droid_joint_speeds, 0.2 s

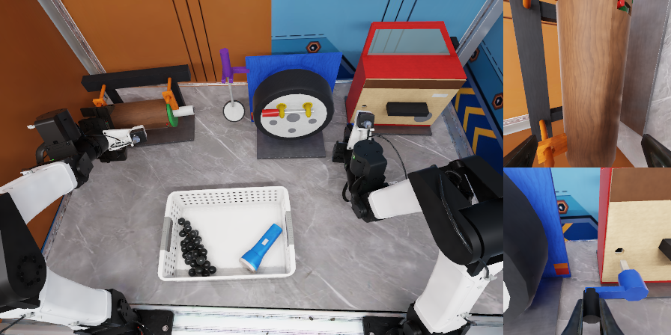R joints 17 112 39 61 20 6, 472 -223 92, 98 -5 -21, -6 -100 -3, 16. L joints 18 94 52 11 19 95, 460 393 143, 87 -6 -48, -49 -7 -87, 98. Camera -5 -11 720, 50 7 -86, 3 -100 -6

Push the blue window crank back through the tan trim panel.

[-0.01, 0.08, 0.11, -0.01, -0.03, 0.03, 1.00, 0.00, 0.00, 0.00, 0.00, 0.00, 0.00, 0.00]
